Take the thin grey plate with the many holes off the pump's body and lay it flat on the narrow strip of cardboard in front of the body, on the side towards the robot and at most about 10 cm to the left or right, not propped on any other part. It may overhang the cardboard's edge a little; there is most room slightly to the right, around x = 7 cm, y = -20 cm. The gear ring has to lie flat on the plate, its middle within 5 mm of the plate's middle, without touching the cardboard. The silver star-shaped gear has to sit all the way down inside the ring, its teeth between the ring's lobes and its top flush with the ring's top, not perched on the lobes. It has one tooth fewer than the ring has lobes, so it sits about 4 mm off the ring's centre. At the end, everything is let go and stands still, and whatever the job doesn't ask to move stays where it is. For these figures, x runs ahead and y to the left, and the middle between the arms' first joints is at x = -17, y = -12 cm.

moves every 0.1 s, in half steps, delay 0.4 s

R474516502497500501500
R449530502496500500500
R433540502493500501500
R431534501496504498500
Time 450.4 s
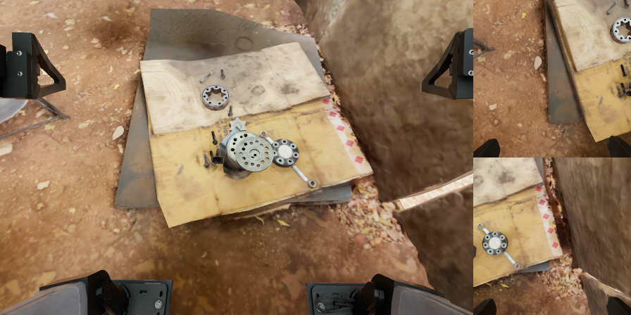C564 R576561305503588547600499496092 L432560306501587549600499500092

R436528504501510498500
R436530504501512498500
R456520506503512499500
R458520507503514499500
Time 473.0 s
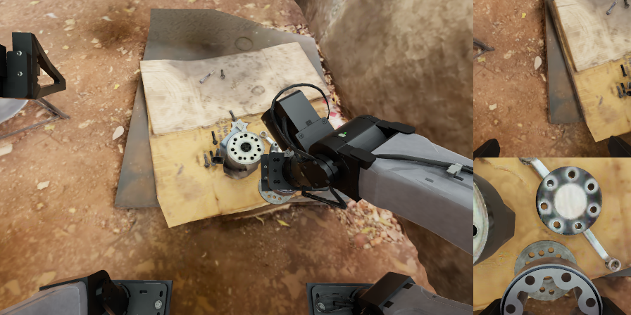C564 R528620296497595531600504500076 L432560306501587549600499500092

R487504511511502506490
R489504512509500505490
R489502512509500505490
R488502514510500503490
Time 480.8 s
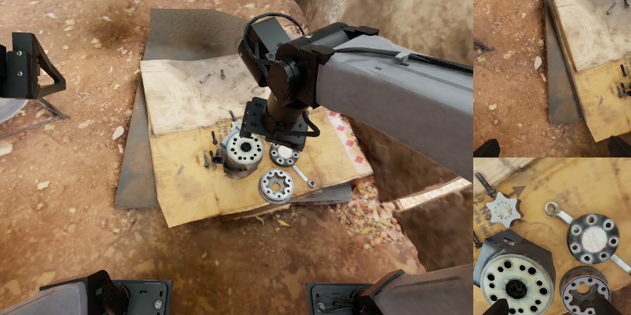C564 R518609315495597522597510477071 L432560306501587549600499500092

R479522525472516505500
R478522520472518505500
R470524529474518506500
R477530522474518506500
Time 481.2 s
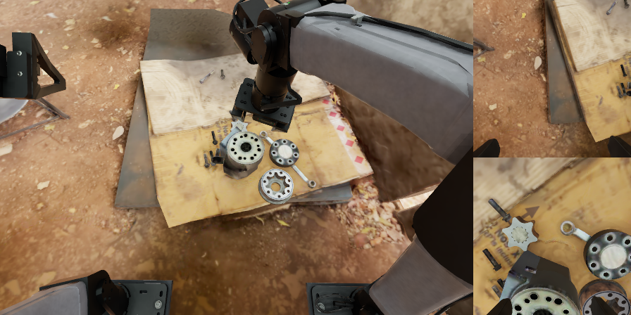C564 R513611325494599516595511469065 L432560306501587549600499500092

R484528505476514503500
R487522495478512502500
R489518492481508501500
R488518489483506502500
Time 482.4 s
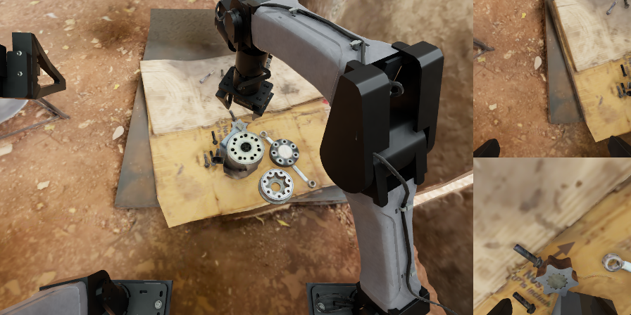C564 R505620339492600505590510457065 L432560306501587549600499500092

R497506480486502501500
R497506480487502500500
R499506481488502500500
R502504483491502500500
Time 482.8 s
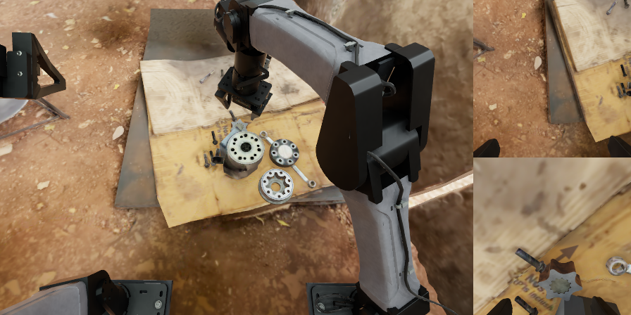C564 R504621340491600505589510456065 L432560306501587549600499500092

R501502489
R501502494
hold
hold
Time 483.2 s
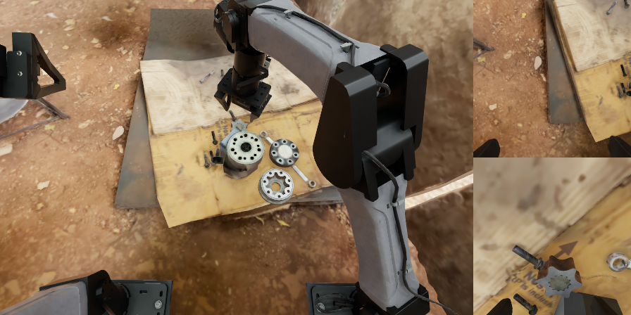C564 R504622338491600501589508455065 L432560306501587549600499500092

hold
R501506498497502501500
R501512498495506502500
R504518497494508503500
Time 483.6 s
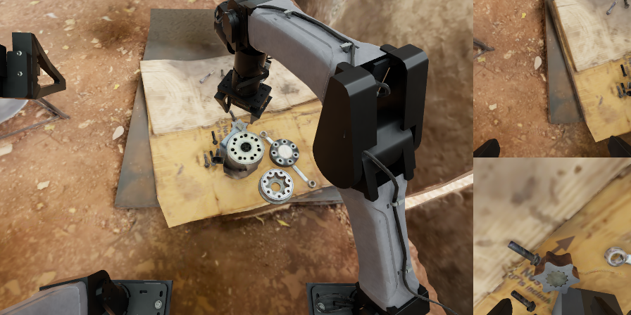C564 R504622337491600499589508454065 L432560306501587549600499500092

R505524496491508504500
R503526495491510504500
R504524497492508502500
R505528498492508502495
R507528499495506502495
R507528499496506503500
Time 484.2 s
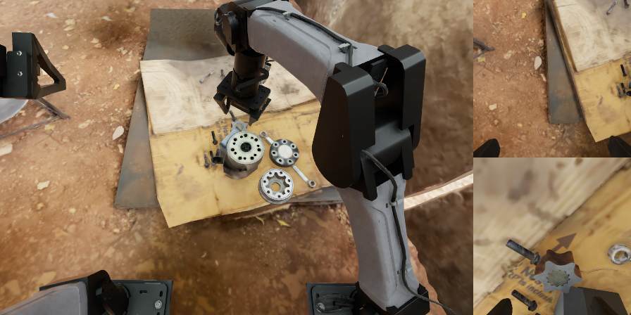C564 R503623336489599497587508452065 L432560306501587549600499500092

R505528503498506504500
R501524507
R498522512504504505500
R496522511
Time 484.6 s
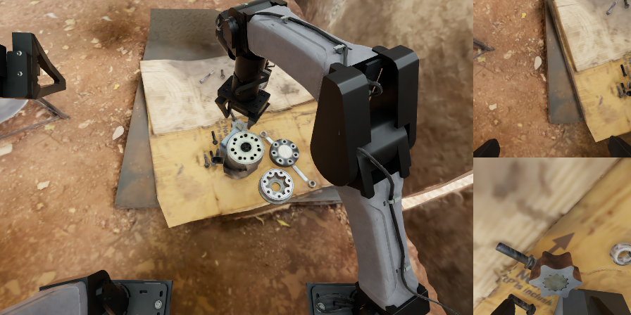C564 R503626335489599493586506449061 L432560306501587549600499500092

R497518514
R498512512
R498508512
R499508511
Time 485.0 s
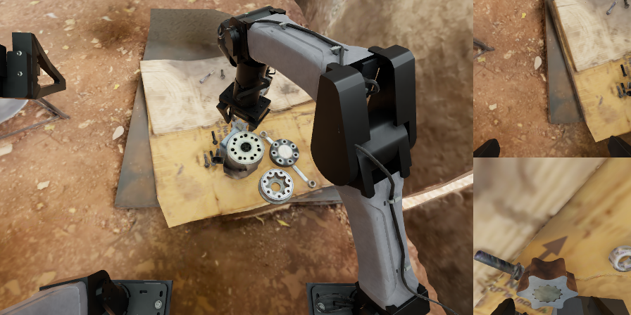C564 R503629334488599491585505448061 L432560306501587549600499500092

R499506511
R499506511
R500506509
R501504507
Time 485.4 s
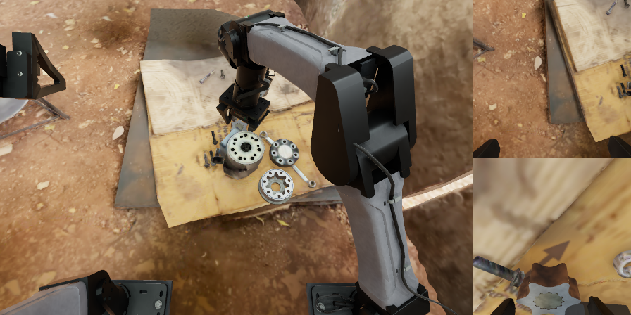C564 R503630334488599491585506448061 L432560306501587549600499500092

R502502505
hold
hold
hold
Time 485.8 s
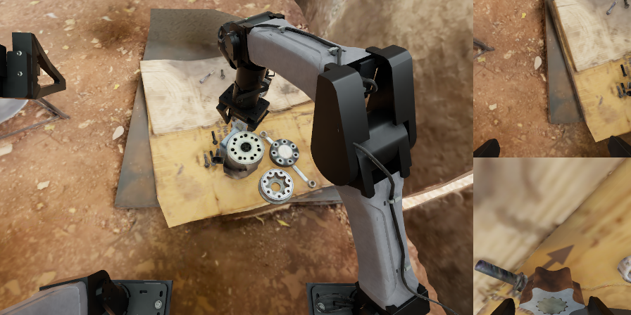C564 R503631335487599493585507448061 L432560306501587549600499500092

hold
hold
R501500498498500499471
R499500497498500499471
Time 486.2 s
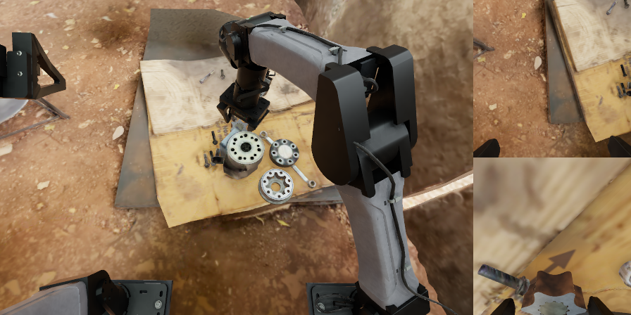C564 R503631335487599493585508447061 L432560306501587549600499500092

R499498497498500499485
R499498497498500499486
R501500498498500499486
hold
R500478504
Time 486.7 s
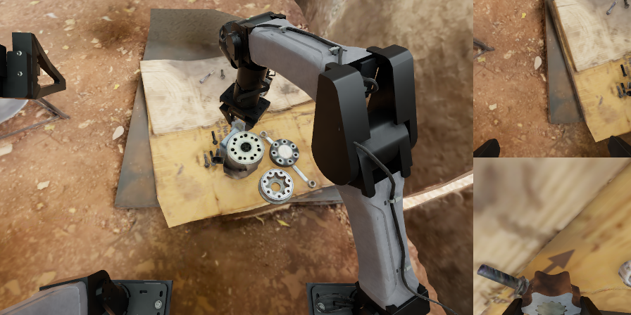C564 R503631335487599493584508447046 L432560306501587549600499500092

R500456509
R515432510
R532412508500502500490
R565400490502506501490
R592396468500508500490
R593404442500506500490
R579396431505504503490
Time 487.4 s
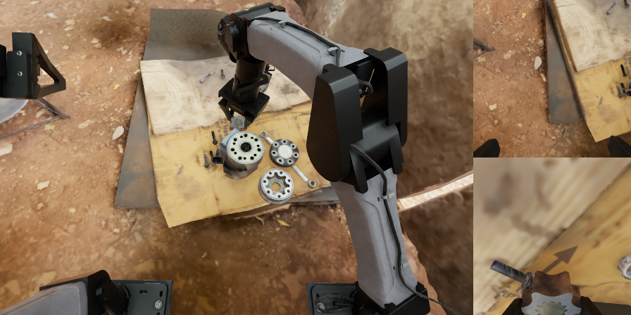C564 R503627337487599492584507446046 L432560306501587549600499500092

R562402429510500503490
R536424451511496504490
R526448448511496504490
R527464437510498503490
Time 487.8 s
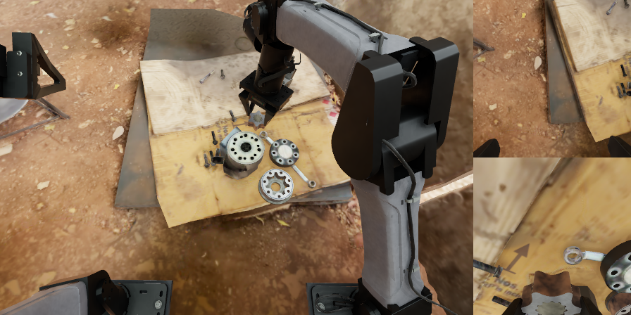C564 R517620333488599489579502439046 L432560306501587549600499500092

R533468422510500503490
R523460453515500506490
R512466461521502507490
R503484456521504507490
